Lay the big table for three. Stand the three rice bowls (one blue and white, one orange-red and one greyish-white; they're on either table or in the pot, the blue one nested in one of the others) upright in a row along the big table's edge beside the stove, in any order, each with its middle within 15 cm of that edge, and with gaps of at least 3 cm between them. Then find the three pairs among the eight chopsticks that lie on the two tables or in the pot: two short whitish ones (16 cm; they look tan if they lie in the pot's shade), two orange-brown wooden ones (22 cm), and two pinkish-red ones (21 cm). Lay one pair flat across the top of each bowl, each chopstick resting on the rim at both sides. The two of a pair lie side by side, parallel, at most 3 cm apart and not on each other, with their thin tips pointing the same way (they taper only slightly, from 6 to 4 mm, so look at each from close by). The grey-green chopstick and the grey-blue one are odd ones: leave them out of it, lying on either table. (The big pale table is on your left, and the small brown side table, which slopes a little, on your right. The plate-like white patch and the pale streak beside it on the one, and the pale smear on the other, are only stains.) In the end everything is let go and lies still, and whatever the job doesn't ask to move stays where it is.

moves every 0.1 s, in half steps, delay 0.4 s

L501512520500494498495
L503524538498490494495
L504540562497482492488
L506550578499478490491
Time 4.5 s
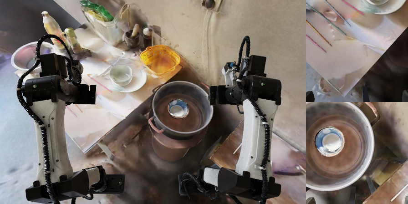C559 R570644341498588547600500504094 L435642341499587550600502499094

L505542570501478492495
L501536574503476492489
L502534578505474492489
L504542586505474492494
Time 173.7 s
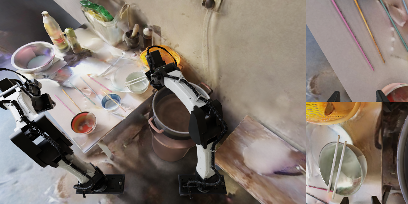C559 R506679387486584552563548439024 L382684354500590545593484533039

R550460468510472493500 L475524572501472516500
R550460464509470491500 L473522572501470518500
R551464456507466489500 L469522576503468520500
R564470445505462486500 L468528589504464522500
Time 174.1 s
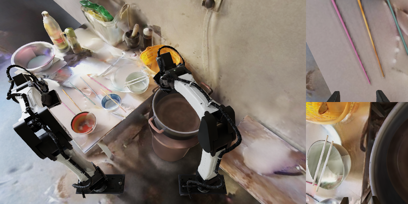C559 R514677382485585551571545446024 L383691360497592540589485543039

R549468456505470492500 L475524572505472518500
R549470452505468490500 L475526572505470518500
R550476446505466488500 L471524576507466520500
R566480435503462486500 L470528590508464524500
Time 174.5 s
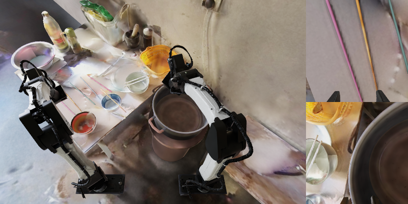C559 R525675377486585551580540456024 L384697371490593535584489553039

R549476450503470490500 L477522574507472520500
R545474451505468490500 L477512548507480516500
R546480447505464488500 L470496526507484516500
R557484434503460484500 L466488523509488515500
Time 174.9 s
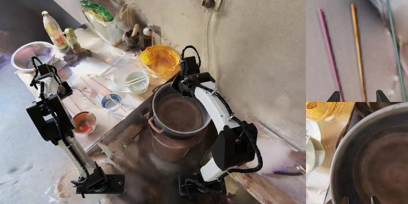C559 R536674372487585550588534466024 L385703380483593532578492562039

R544480449503470490500 L468490522509490515500
R540478449505468488500 L470490522509490513500
R542482445503464488500 L472490522507492514500
R556486436503462486500 L471492520507492514500
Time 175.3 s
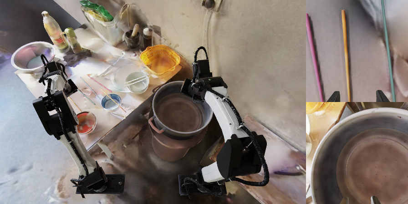C559 R544672367487586550593528475024 L387706385480593531574494567039

R567482433505462484500 L471492520507492514500
R559482434505458482500 L471492520507492514500
R548484438505456484500 L473492520507494514500
R525486452503462488500 L473492520507494514500
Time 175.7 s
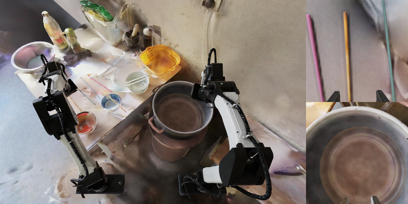C559 R556671360490587549597519486024 L386706385479593531574494568039

R517488455503466492500 L473492520507494514500
R511488459504470494500 L473492520507494512500
R513488461506474494500 L473492520507494512500
R510486465506476496500 L477494518507494512500
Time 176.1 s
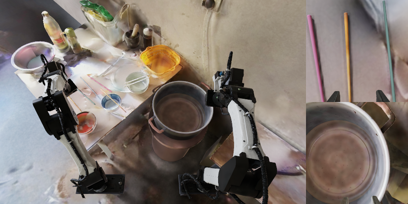C559 R570670353493587549600509498024 L386706385478593531573495568039

R502486470504478498500 L479496518505494510500
R498486472504480500500 L481498515505494510500
R496486474504482502500 L481498513505496508500
R496484476506482502500 L481498513505496508500
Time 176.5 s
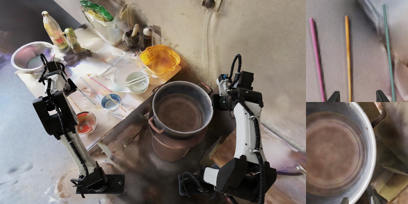C559 R575669349494588548600503508024 L385705386477592531573495568039

R496484476506484502500 L483498513505496508500
R492482478508484501500 L483498515505496508500
R487482481506488504500 L485500513505496508500
R483484485506490506500 L483500513505496508500
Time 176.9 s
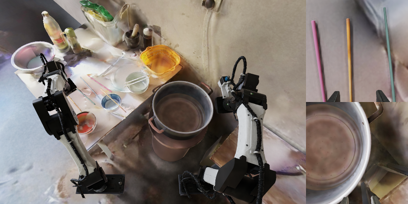C559 R578670347494588547599499513024 L385705386476592532573495568039

R481486485507490508500 L483498513505496508500
R481486487507492508500 L485500513503496508500
R481486487507492508500 L485500513503496508500
R481486487505492508500 L483500511503496508500
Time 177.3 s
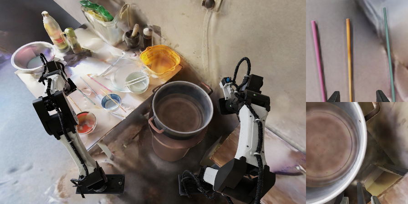C559 R580669345495588547599497517024 L385705386476592532573495568039

R481486487505492508500 L483500511502496506500
R481486487505494508500 L483500511504496506500
R481486487507494508500 L485500513504496506500
R483486489507494508500 L485500513502496506500
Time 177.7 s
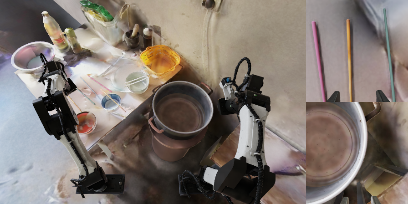C559 R580669345494588547598497517024 L384705386476592532573495568039

R481486489507494508500 L485500513502496506500
R481486489507494508500 L485500511502496506500
R483486489507494508500 L487504509502496506500
R483486489507494508500 L487506509502496506500
R481486489507494508500 L487506509502496506500
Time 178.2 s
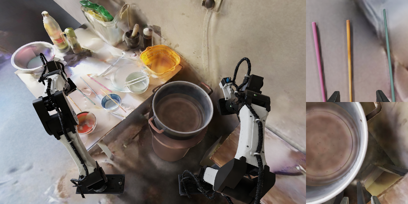C559 R580669345494588547598497518024 L384705386475591532573495568039

R481486489507494508500 L489506509502496506500
R481486489507494508500 L489506509502496506500
R481486489507494508500 L487506509502496506500
R483486489507494508500 L486506507502496506500
R485488489504494506500 L487506509502496506500
R489494493502496504500 L487506509502496506500
R492498495 L487506509502496506500
R492498495 L487506509502496506500
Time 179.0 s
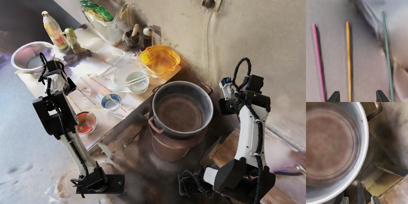C559 R580669345493587548598498518024 L384704387475591533573495568039

R492498495 L487506509502496506500
R494498494 L488506507500496506500
R492498495 L492506505
R492498495 L494502502
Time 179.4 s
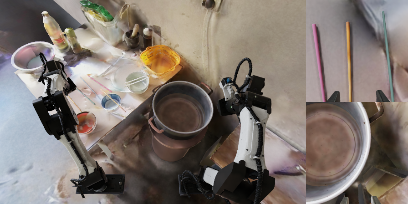C559 R579668344492587549598498519024 L384704387475591533573495569039

R494498494 L494498502
R494498494 L496496502
R494498494 L496498504
R494498494 L498500498
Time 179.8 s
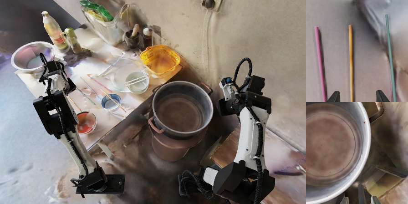C559 R579668344492587549598498519024 L383705387473591532572497570039

R494498494 L500504494
R494498496 L502506494
R496500496 L505510488
L505508486498498500500
L505502486
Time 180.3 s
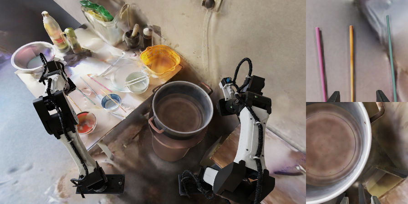C559 R579668344491587549598499519024 L382705387472590533572497570039

L503498488
L505500486500498502500
L503496486
L503494490
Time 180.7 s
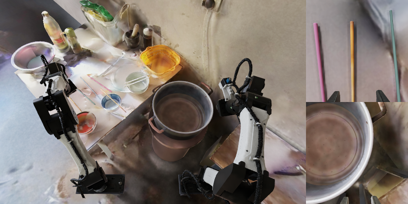C559 R578667344490587549598499520024 L383708386473591531571497570039

L501490492502498504500
L502492494500498502500
L502494494
L502498494
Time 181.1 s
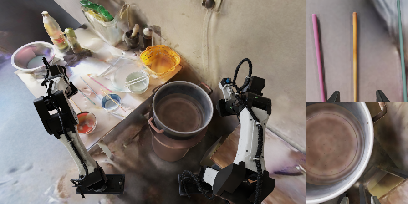C559 R578667344490587549598500520024 L384711384473592530571498570039

L504502494498500500500
L503506492
L503512490496500498500
L505516490
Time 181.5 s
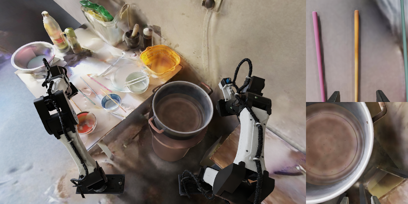C559 R578667344490587549598500520024 L383712384473592529570498571039

L505522490494500498500
L507528487492500497500
L507532485492500497500
L507532485492500497500
L507530487492500497500
L507528487492500497500
